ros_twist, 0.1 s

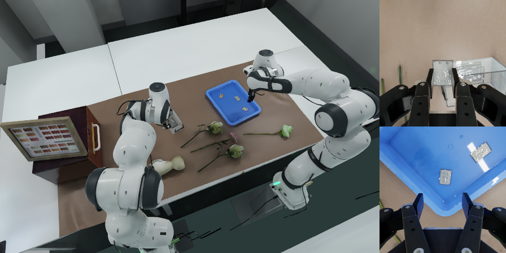R 514 -392 136, -1 -1 -100, 84 -54 -1, 58. L 500 166 137, 3 -2 -100, 99 10 3, 27. Camera -121 250 1150, 48 -18 -86, -35 -94 0

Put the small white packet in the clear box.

right_twist: {linear: {x: 0.000, y: 0.000, z: 0.000}, angular: {x: 0.00, y: 0.00, z: 0.00}}
right_gripper: {position: 0.058}
left_twist: {linear: {x: 0.097, y: -0.095, z: -0.028}, angular: {x: 0.00, y: 0.02, z: 0.23}}
left_gripper: {position: 0.016}
